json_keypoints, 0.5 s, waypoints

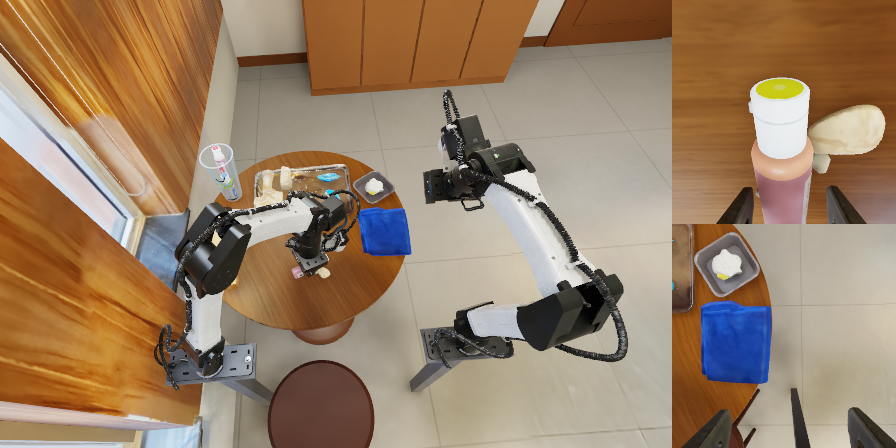R 284 -262 249, 47 0 -88, 0 -100 0, 69. L 227 71 28, -6 13 -99, -91 -42 0, 43. Camera -193 2 900, 53 -2 -85, -7 -100 -3
{"right": {"points": [227.4, -262.8, 354.7, 284.0, -217.8, 249.1, 283.8, -307.0, 248.6]}, "left": {"points": [233.8, 55.6, 146.8, 198.0, 58.2, 28.0, 255.4, 84.8, 28.1]}}

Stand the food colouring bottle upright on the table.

{"right": {"points": [227.2, -262.8, 354.9, 283.9, -217.7, 249.3, 283.7, -307.1, 248.9]}, "left": {"points": [236.8, 53.0, 137.9, 201.3, 55.5, 18.9, 259.0, 82.8, 19.4]}}
